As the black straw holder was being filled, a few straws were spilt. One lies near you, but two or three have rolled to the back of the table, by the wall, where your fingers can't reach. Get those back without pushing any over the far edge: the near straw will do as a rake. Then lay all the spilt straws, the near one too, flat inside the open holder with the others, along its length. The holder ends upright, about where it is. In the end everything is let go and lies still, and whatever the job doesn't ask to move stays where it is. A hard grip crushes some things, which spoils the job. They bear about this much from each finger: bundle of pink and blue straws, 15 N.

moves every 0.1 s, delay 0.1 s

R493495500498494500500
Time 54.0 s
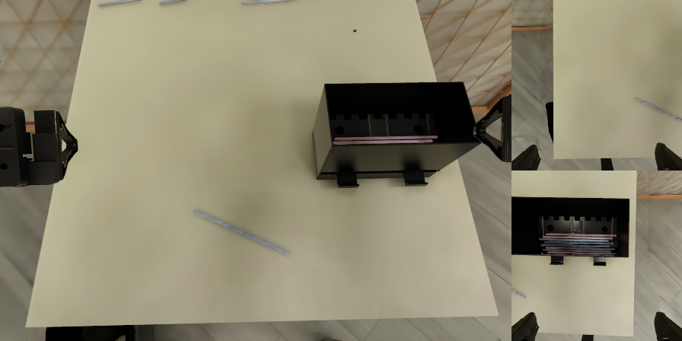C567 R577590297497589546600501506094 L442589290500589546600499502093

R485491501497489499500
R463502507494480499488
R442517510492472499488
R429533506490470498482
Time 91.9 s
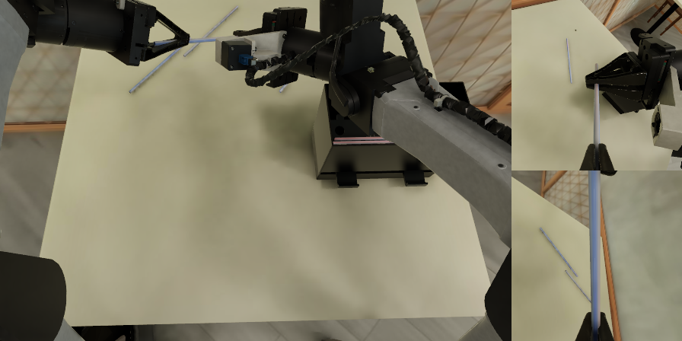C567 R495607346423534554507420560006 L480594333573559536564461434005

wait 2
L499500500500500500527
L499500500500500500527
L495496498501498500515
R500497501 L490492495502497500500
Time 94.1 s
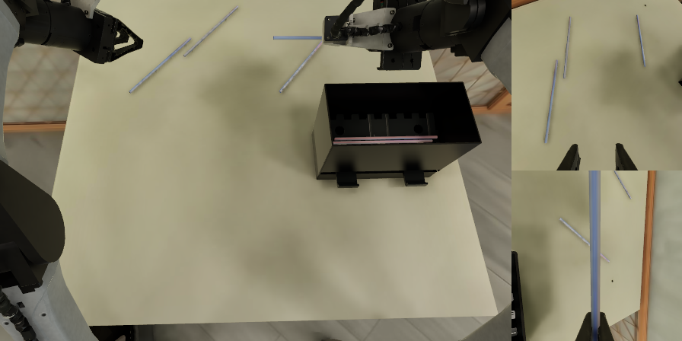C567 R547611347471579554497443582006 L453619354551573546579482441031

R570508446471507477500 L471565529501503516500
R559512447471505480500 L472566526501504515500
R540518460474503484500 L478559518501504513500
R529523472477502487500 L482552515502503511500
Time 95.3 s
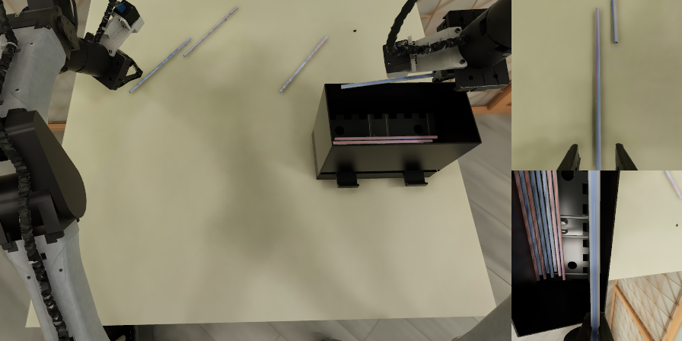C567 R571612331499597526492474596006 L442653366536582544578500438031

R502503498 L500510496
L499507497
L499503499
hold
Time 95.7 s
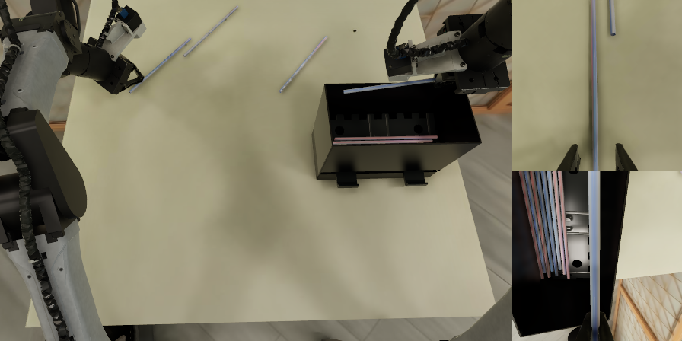C567 R572613330500597523492477597006 L442656365536583542578499437031

hold
hold
L501501502501499499500
L502503504
L504504506502498499500
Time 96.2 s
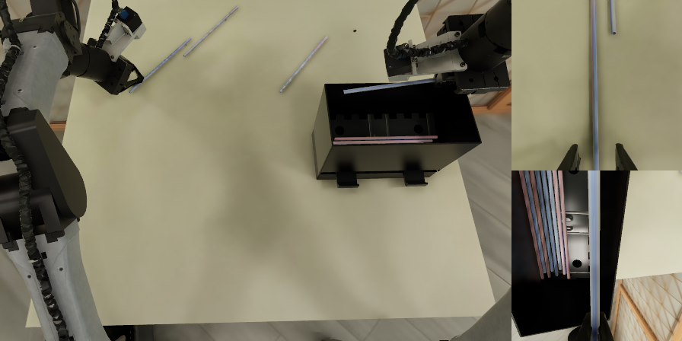C567 R572613330500597523492477597006 L442656365536583542577499437031

L505503508
L506504509
L505502508
L505503507
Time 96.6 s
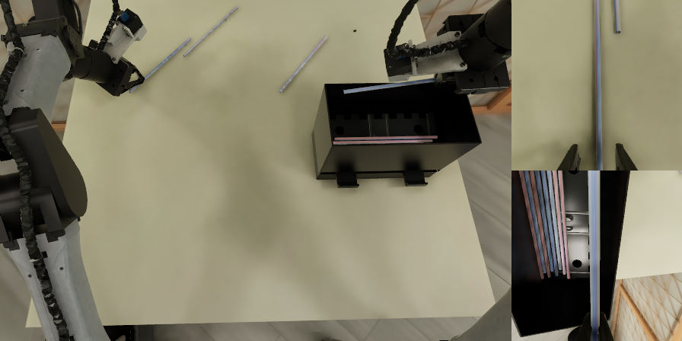C567 R572613330500597523492477597006 L442658366535583544578500437031

L506501508
L506499510
L507499509
L507501508
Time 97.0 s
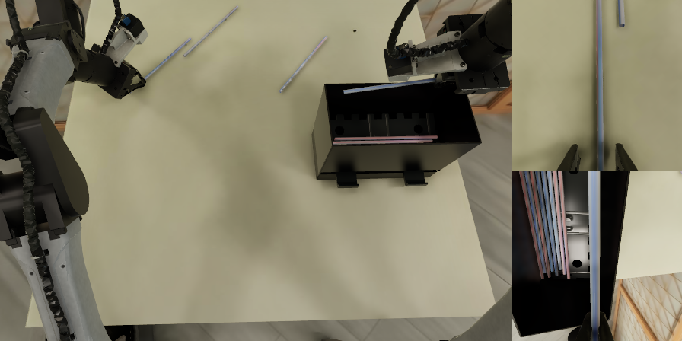C567 R572613330500597523492477597006 L442661366535583543578499438031

L507502507501499500500
L506502507
L506504505499499499500
L506505505
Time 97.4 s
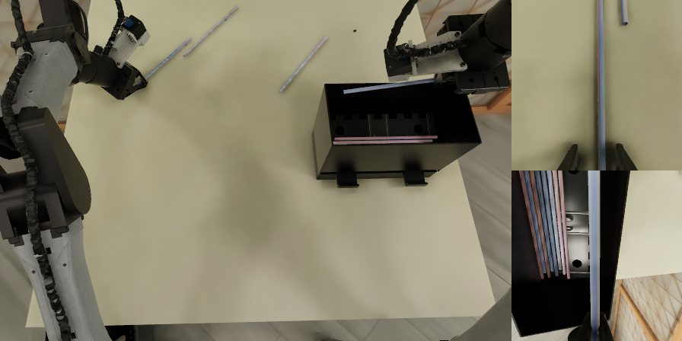C567 R572613330500597523492477597006 L442663367535583543578499438031

L506507504
L506509501497499499500
L507512501497499498500
L507514500496499498500
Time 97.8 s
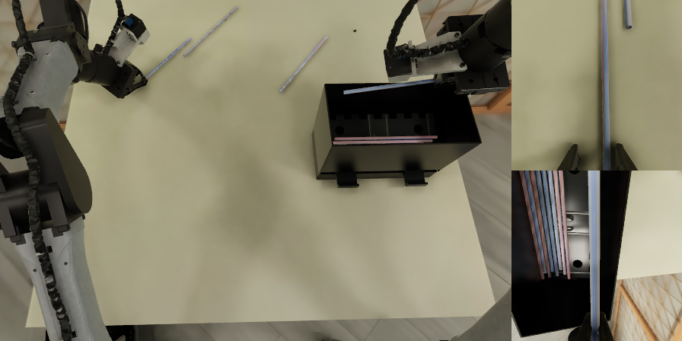C567 R572614330500597522492478597006 L442663368535582545578500438031

L500500500500500500500
L500500500
hold
L503501499
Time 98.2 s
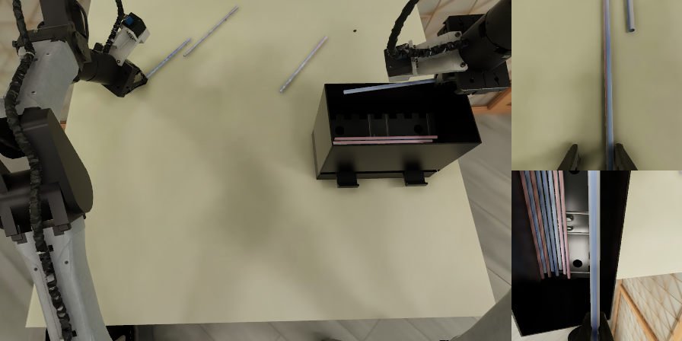C567 R572613330500597523492477597006 L442663369535582545578501438031

L503501499
R500512501499500500500 L503501499499500500475
R501524502498500500500 L503501499500500500475
R502542502497501499500 L502501499499500500489
R502553505498501499500 L501501498
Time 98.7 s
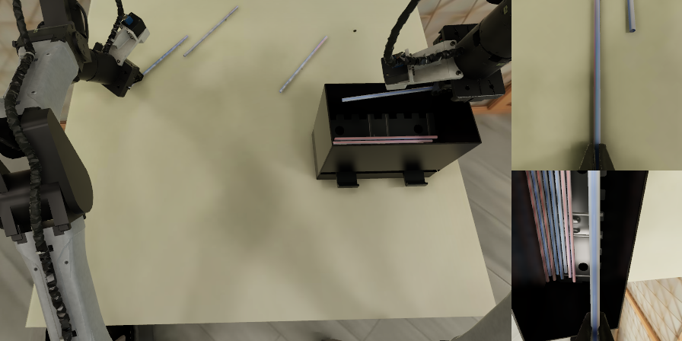C567 R572618328500598519492481598006 L442663369535582546578501438005

R502554507499501499500 L501501498
R503549511 L501501498
R503534514504501499500 L501501498
R503526514504501499500 L501501498
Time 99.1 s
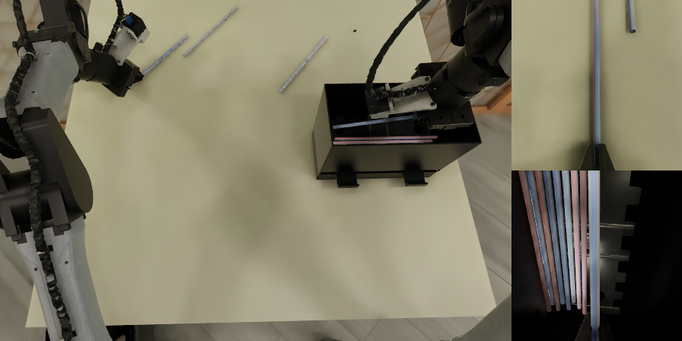C567 R572636326500599513492487599006 L442663369535582546578501438005

R502516513504501499500 L501496498500500500500
R502514509 L500492498
R502512506 L503477497500501499500
R502509505 L505463495500502498500
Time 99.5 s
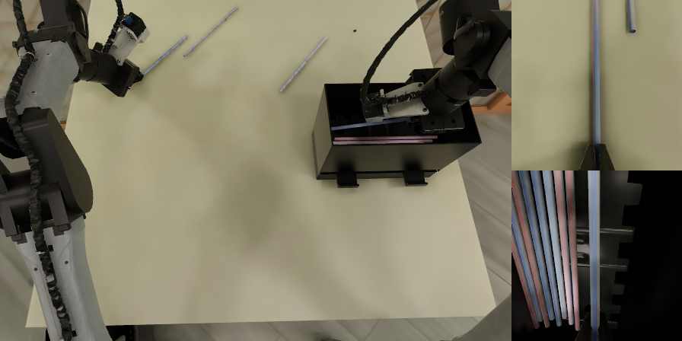C567 R572640328500599517492483598006 L442663369535582545578501438005

R502508504499501499509 L521443488500505494500
R502508502499501499509 L537425485503508492500
R502508502498501499506 L553414478505511489500
R502508502 L564405475507513487500
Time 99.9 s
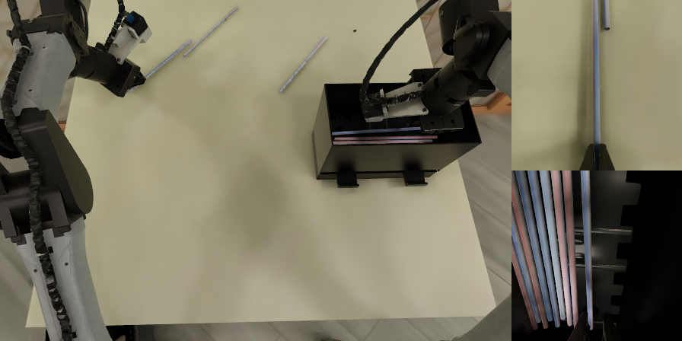C567 R572640329500598518492483598013 L446657364539584538577493436006

R502501501 L568410467506513485500
R502491502 L566420462504512484500
R502466504502500499500 L562431455501512483500
R501448503504500500500 L560435453500511483500
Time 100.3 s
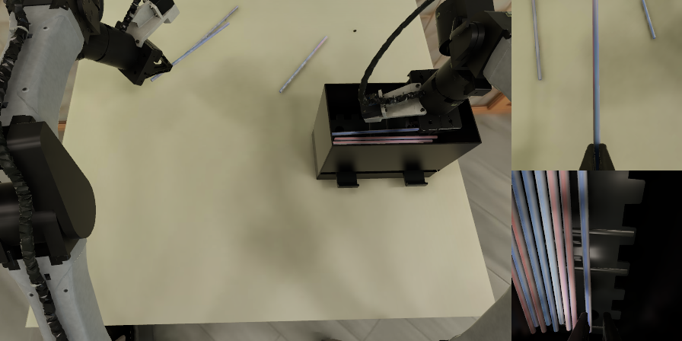C567 R572640330501599516493484598014 L466635353552579533567487427006

R501437499504500500500 L558435449500511483500
R501433493503500500500 L557434445500511483500
R490436494510495503500 L550437448500510484500
R479442496517490505500 L542443453501509484500
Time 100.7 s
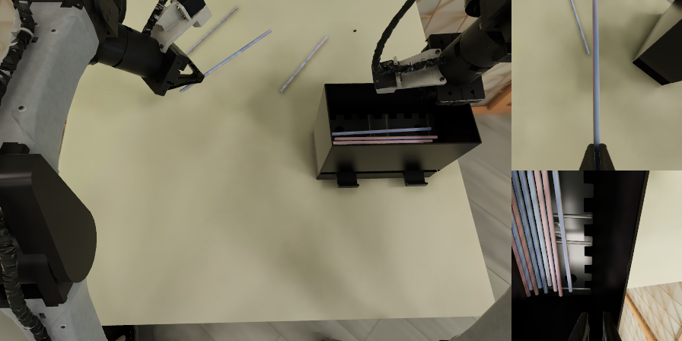C567 R572623334501597524492476597014 L483622338564574522556475421006

R464454501522484506507 L530454464501506487500
R452459511528481507507 L522464471501504489500
R442463519532479508509 L515471483502503491500
R440464523534479509506 L510475490503502492500
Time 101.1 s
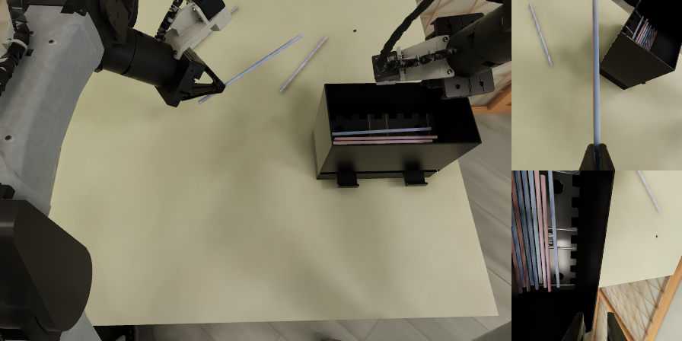C567 R564612332493591540483459590021 L491614327571569516549468419006

R441459521535479509508 L508476495504501493500
R441453519537479510506 L507477496505501494500
R440449513538478511508 L506477496505501494500
R440447507539478511506 L506477496505501495500
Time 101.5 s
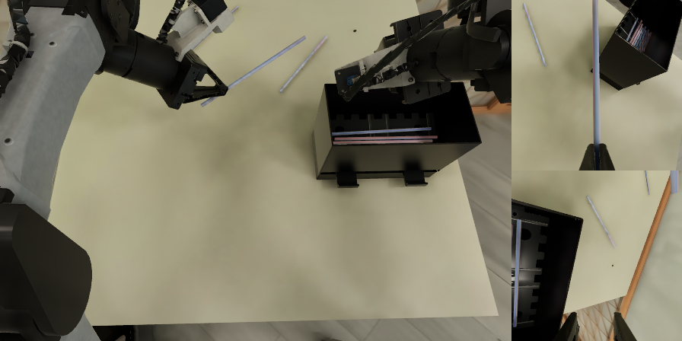C567 R547608335477577559471437572031 L492614326572568515548466419006

R441448501539478511508 L505479497505501495500
R443448497540478512505 L504485499504501497500
R449456494539479512506 L503493501502501498500
R455464492538480512500 L501499503
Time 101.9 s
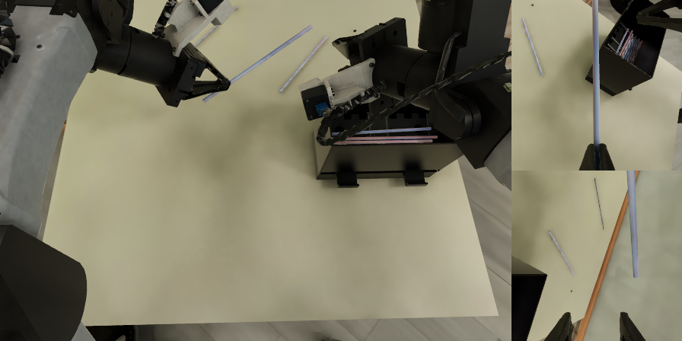C567 R530603333458556571466417545040 L493608325575564516546467417006

R468476495532484510500 L500501503
R477483498528488508500 L500501503
R485480500524491506500 L500501503
R489479499521493505500 L499501503
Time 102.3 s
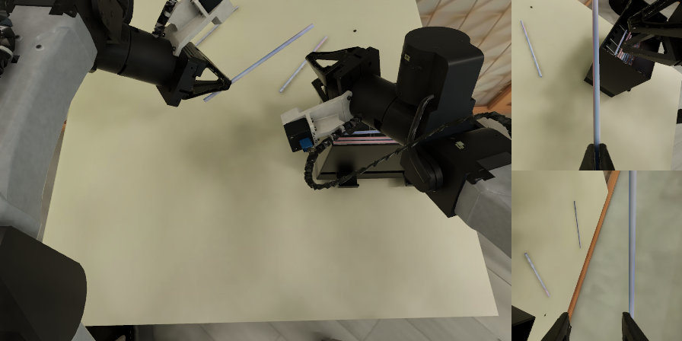C567 R523607331445539574468409524043 L493607325575564516546467417006

R490475500517494504500 L499502503
R492476500513495504500 L499504502
R493477500511496503500 L499505501
R494481499509497502500 L499506501
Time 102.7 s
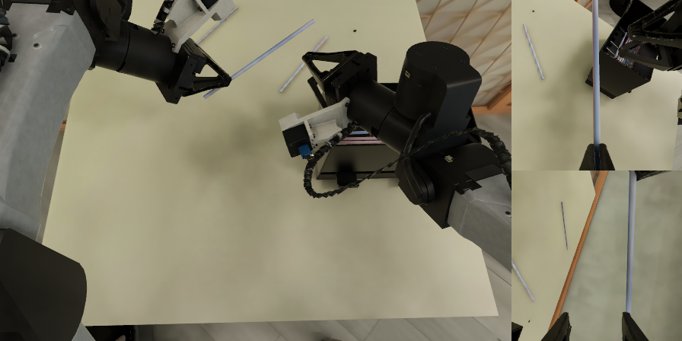C567 R521606331442530575470406514043 L493606325575563517546468417006

R495484499507498501500 L499506501
R496486499506498501500 L499504500
R496488498505498501500
R497490498504498501500
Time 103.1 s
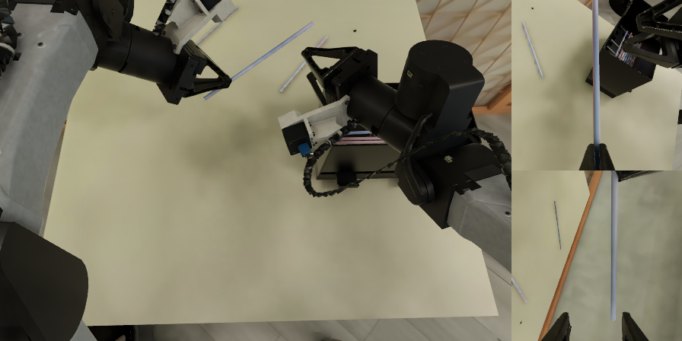C567 R521604331441527576470405511043 L493608325575564516546467417006

R498492498503499501500
R499495498
R500496498
R500498499
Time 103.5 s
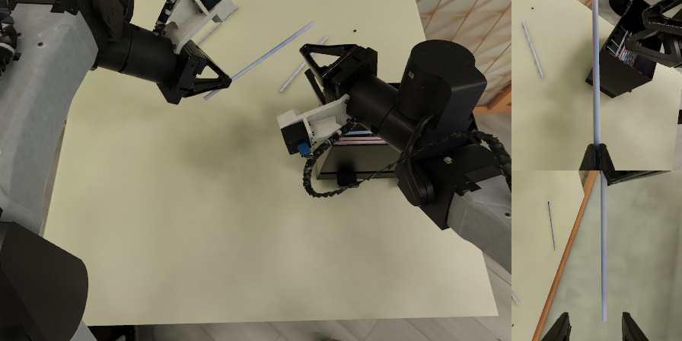C567 R520602331439524576471405507043 L493608325575564516546467417006

hold
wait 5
R495500507499500499500
R489499514
R483501521498499498500
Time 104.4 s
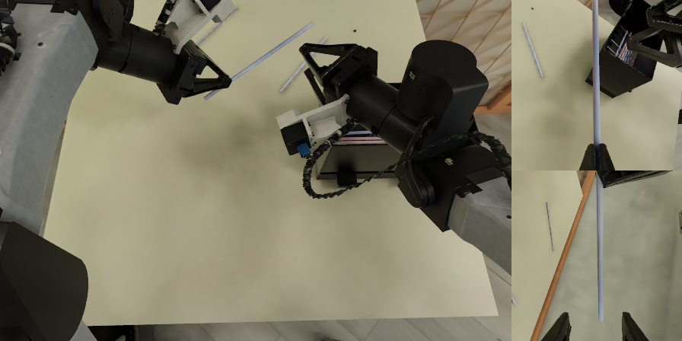C567 R520601331439524576471404507043 L493608325575564516545468417006

R482505526498498498500
R485509525497499498500
R487511522497499498500
R489508518
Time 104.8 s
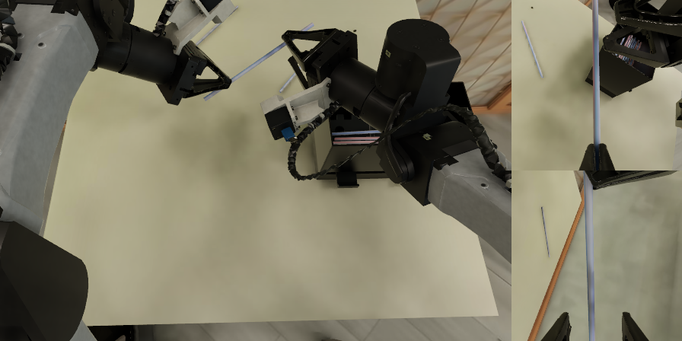C567 R513602337437525573470405507043 L493608325575564516546467417006

R491505515
R496503510499500499464
R499502506499501499464
R501501505499501499483
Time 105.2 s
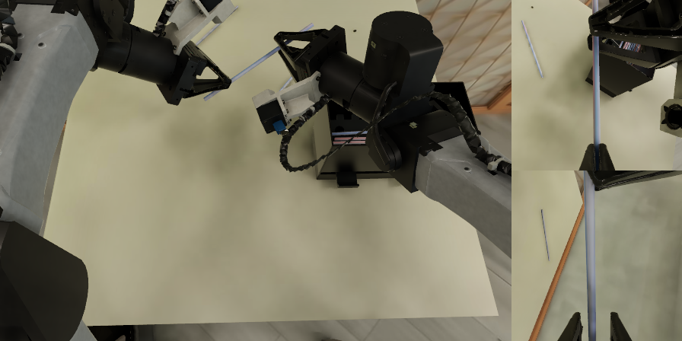C567 R511603339436526572470405507015 L493608325575564516546468417006

R501501506
R500501505
R500501505
R500501506
R500500505
R500500505
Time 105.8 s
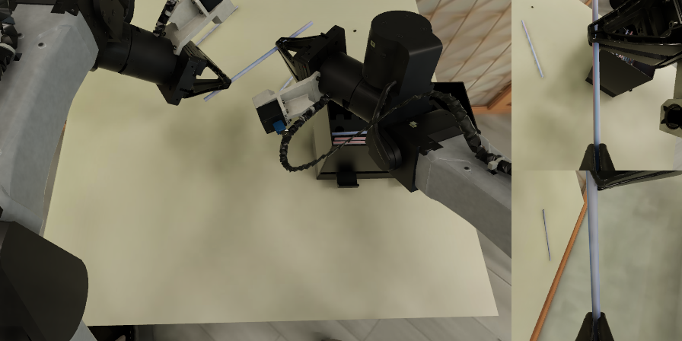C567 R511603339436527572469405508006 L493608325575564516546468417006

R501500504
R501499503
R501499502 L501499499
R502499502 L501499498
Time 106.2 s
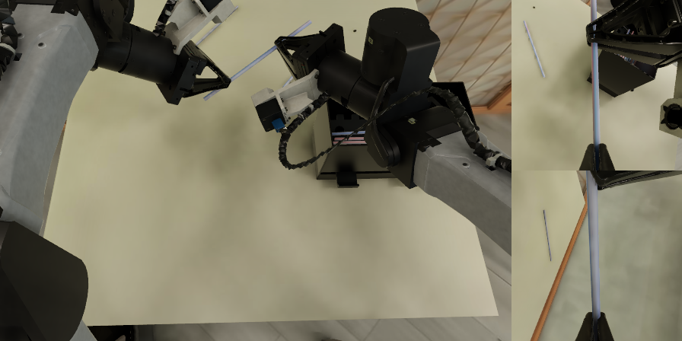C567 R511604340436527572469405509006 L493608326575564517546468417006

R502499502 L501499498
R501499502 L501499498
L501499498
L501499498
L501499498
L501499498
L501499499
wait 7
L501498500500500499526
L500498500501500500526
L494495501503498500515
R498503496 L489491502505496501500
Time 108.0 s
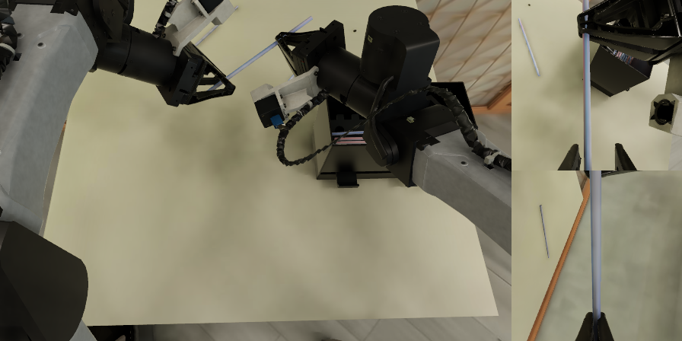C567 R511603341438526574469405507006 L494608324576564515545465418030

R498504496 L480483500507494501500
R499504496 L472474500510492501500
R507506503494501498500 L465469500511490502500
R515508510490504497500 L464468499511489502500
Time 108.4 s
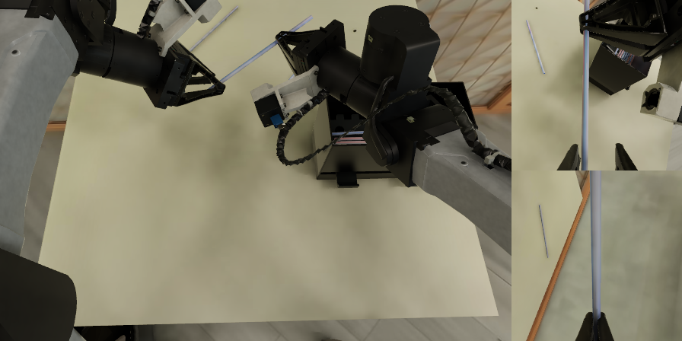C567 R511603341438526574469405508006 L489604322575563521549468419030

R531510518483510495500 L475479501508492502500
R545515522476515493500 L486491502505495502500
R554521517471518492500 L494500504502498502500
R558527509467519492500 L495504505
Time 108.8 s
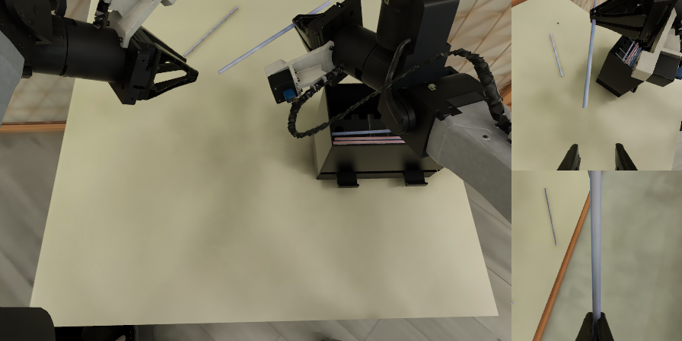C567 R519600348446536576467408520006 L482596321573561530554474420030

R560531497465519492500 L504517525500497506500
R561532489463519492500 L513531544499495510500
R562530479463519493500 L521544560499493513500
R562527471462520493500 L525553568499491515500
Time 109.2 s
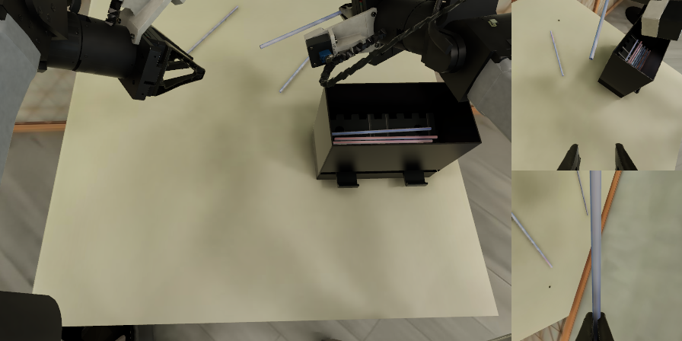C567 R537601353463557573468418548006 L485600326571564529555474421030

R561526460462520494500 L524553567501489516500
R560525453461520494500 L524548568504487515500
R557525444460519494500 L527545565506486514500
R555524439460519495500 L530546563507485514500
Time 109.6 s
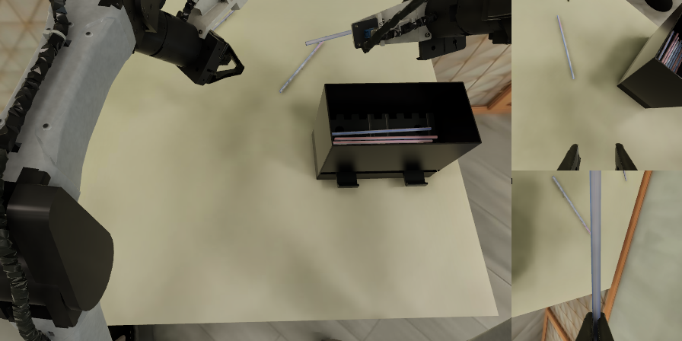C567 R556602348480577560476437574006 L497617341562574528561478424030

R544531442463517496500 L533548560508484513500
R534537448466515496500 L535550558509484512500
R520539460472511497500 L535553553510483510500
R512536471478508498500 L534554551511483509500
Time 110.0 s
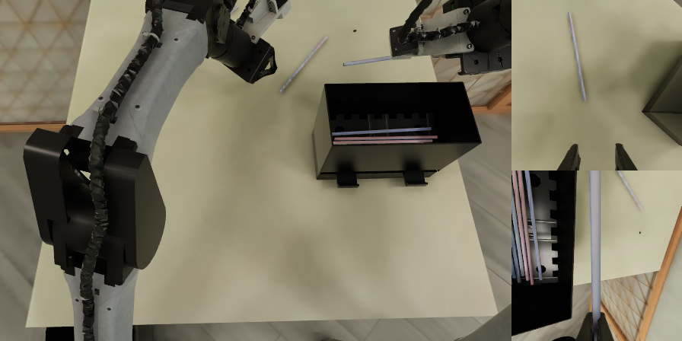C567 R569607337492592539487460591006 L511633353551579533568486429030

R507524479485506499500 L524551544511484507500
R505516482489504500500 L515546540512485505500
R504513483491503500500 L503534533511487504500
R504513484491503500500 L498526527510489503500
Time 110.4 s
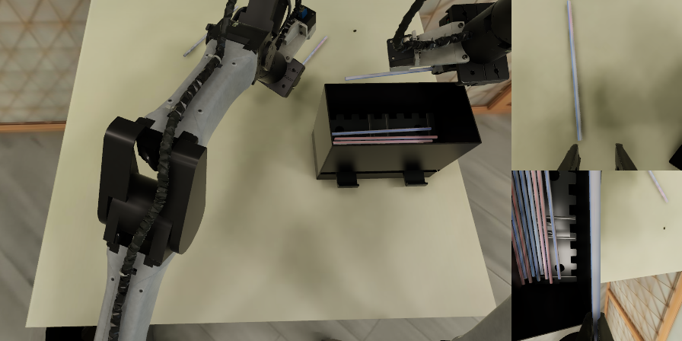C567 R571611334495595531490468594006 L522650359543581540575493434030

R504513484491502500500 L494518523509491502500
R503511485492502501500 L494514519507493502500
R502510487493502501500 L494512516506494502500
R501507491495501500500 L495509515505495502500
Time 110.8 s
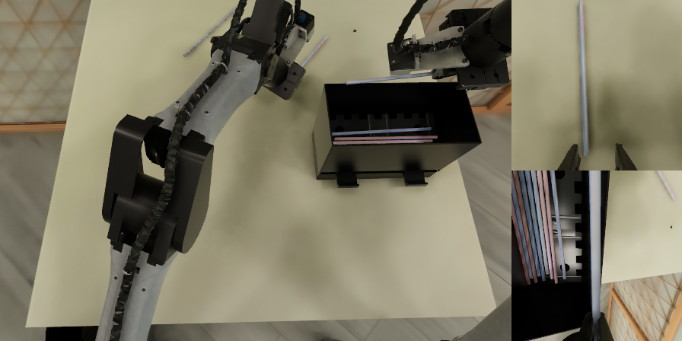C567 R572613333496596528492472596006 L522653362541579545578496437030

R500503495 L495510514504495502500
L494511513504495503500
L495510511503496502500
L497506508502497502500
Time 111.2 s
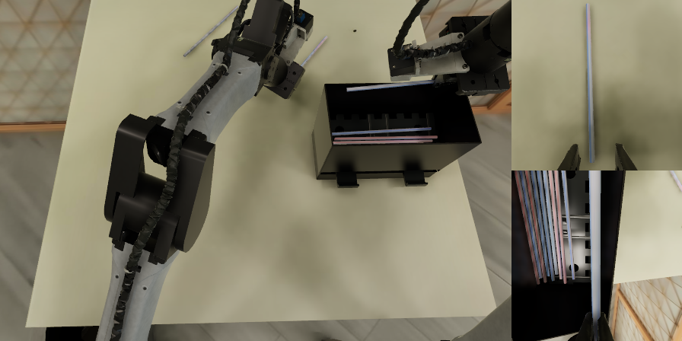C567 R572614331496597525492475596006 L521655364539579547579497438030

L498501505
L500496503
L501494503
L502494502
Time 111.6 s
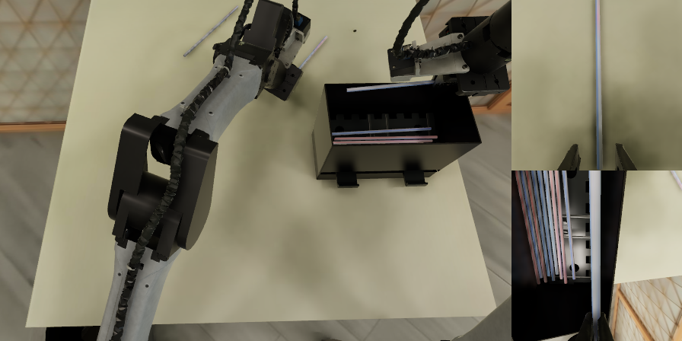C567 R572615331496597525492475597006 L520657365536579549581500441030

L501495501
hold
hold
hold
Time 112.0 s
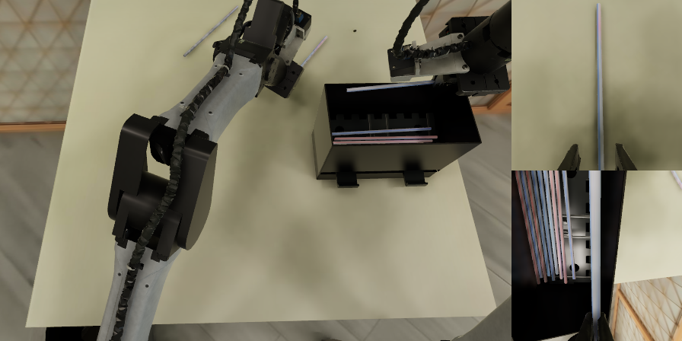C567 R572615331496597525492475597006 L521656366536578550581500441030

L502501501
L505503502500500499500
L506505504500499499500
L504508502
L506509503
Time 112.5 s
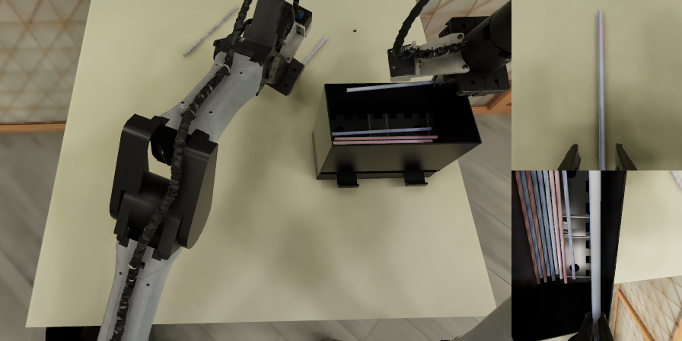C567 R572615331496597525492475597006 L521655367537578551581500441030

L507508503
L508507503500500500500
L507507500
L505510499
